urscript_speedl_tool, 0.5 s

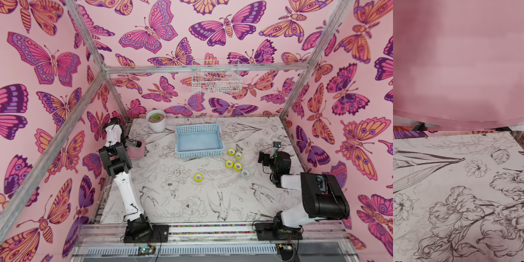R 410 822 506, 12 45 88, 99 -1 -13, 92. L -481 880 575, -21 98 2, 6 3 -100, 56. Camera 895, -1 77 64, 100 1 0

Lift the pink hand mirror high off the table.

speedl(in_tool([0.000, 0.000, 0.000, 0.00, 0.00, 0.00]), a=5) # right
rq_move(0) # right
speedl(in_tool([-0.001, 0.000, 0.004, 0.00, 0.00, 0.01]), a=5) # left
rq_move(255) # left
